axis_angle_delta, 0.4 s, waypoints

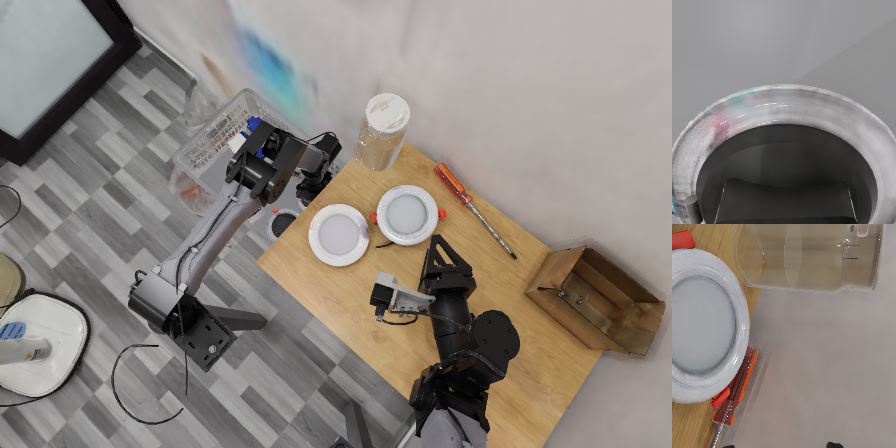R 370 -44 120, 68 67 -29, 22 20 96, 40. L 427 298 -349, -2 0 -100, 97 26 -2, 52. Camera 174 -1 715, 20 17 -96, 65 -76 0

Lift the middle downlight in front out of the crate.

right position: 0.0 0.0 0.0; rotation: -0.87 -0.11 -0.47 0.5; gripper: 4.1
left position: 0.6 -0.1 4.5; rotation: -0.54 -0.84 -0.04 0.5; gripper: 1.2
